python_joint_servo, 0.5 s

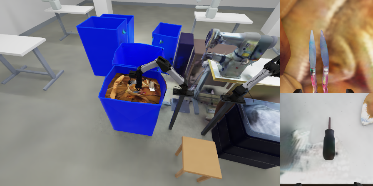R joints -63 123 103 -49 -35 -57, 313 -623 109, 64 0 -77, 0 -100 0, 59. L joints 87 139 104 -52 0 -11, 26 696 -47, 0 5 -100, 99 12 0, 51. Camera -918 494 951, 65 13 -74, 19 -98 -1
right.servo_j([-1.096, 2.149, 1.801, -0.856, -0.604, -0.991])
right.gripper.move(0.059)
left.servo_j([1.511, 2.429, 1.821, -0.904, 0.008, -0.193])
left.gripper.move(0.051)

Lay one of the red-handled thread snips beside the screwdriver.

right.servo_j([-1.096, 2.149, 1.801, -0.854, -0.604, -0.991])
left.servo_j([1.521, 2.517, 1.802, -0.850, 0.011, -0.190])
left.gripper.move(0.052)
